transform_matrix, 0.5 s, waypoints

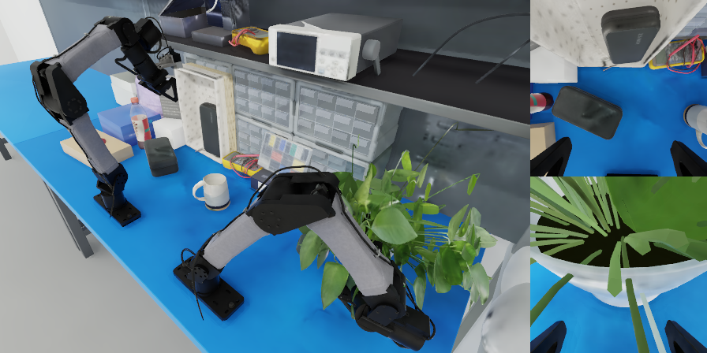R 261 -505 39, 78 41 -47, 44 -89 -6, 92. L 281 267 310, 46 -2 -89, -4 -100 1, 92. Camera -250 -639 663, 62 54 -57, 66 -75 0
right matrix: 0.449 0.443 0.776 0.261 0.166 -0.895 0.415 -0.505 0.878 -0.057 -0.475 0.039; gripper: 0.092
left matrix: 0.888 -0.037 0.459 0.281 -0.031 -0.999 -0.022 0.267 0.460 0.006 -0.888 0.310; gripper: 0.092

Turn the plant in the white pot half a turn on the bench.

right matrix: 0.454 0.139 0.880 0.258 0.088 -0.990 0.110 -0.509 0.887 0.028 -0.462 0.058
left matrix: 0.888 -0.037 0.459 0.281 -0.030 -0.999 -0.023 0.267 0.460 0.006 -0.888 0.311
